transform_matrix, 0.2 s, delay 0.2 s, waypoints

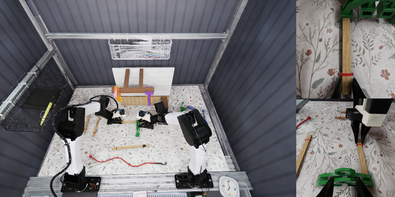R 333 -7 71, 2 88 -48, 100 -2 1, 34. L 385 135 14, -3 -62 -78, -100 1 2, 14. Camera -131 -53 891, 64 -2 -77, -2 -100 0
right matrix: 0.000 1.000 0.018 0.333 0.476 -0.015 0.879 -0.007 0.879 0.009 -0.476 0.071; gripper: 0.034
left matrix: 0.008 -1.000 -0.025 0.385 -0.781 0.010 -0.624 0.135 0.624 0.025 -0.781 0.014; gripper: 0.014

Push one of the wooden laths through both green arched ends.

right matrix: 0.007 1.000 0.015 0.333 0.491 -0.017 0.871 -0.008 0.871 0.002 -0.491 0.067; gripper: 0.000
left matrix: -0.024 -1.000 -0.009 0.386 -0.776 0.025 -0.630 0.105 0.630 -0.008 -0.776 0.020; gripper: 0.012
